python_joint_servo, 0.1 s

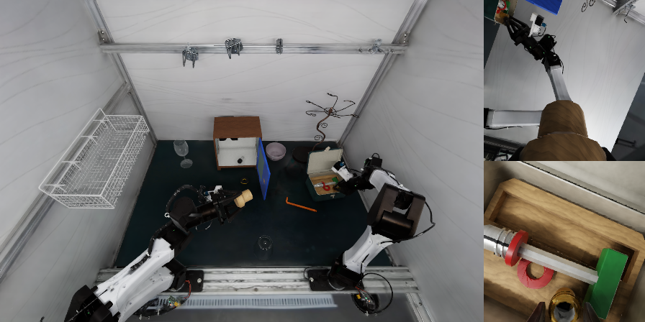R joints -27 106 73 -42 -26 -57, 384 -415 73, 41 28 -87, 56 -83 0, 30. L joints -33 46 24 26 36 -114, 197 64 284, 37 -93 5, 34 19 92, 54. Camera -130 65 883, 64 -1 -77, -1 -100 1
right.servo_j([-0.464, 1.850, 1.281, -0.739, -0.453, -0.994])
right.gripper.move(0.030)
left.servo_j([-0.576, 0.806, 0.418, 0.445, 0.625, -1.998])
left.gripper.move(0.054)

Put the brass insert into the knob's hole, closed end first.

right.gripper.move(0.019)
left.gripper.move(0.013)
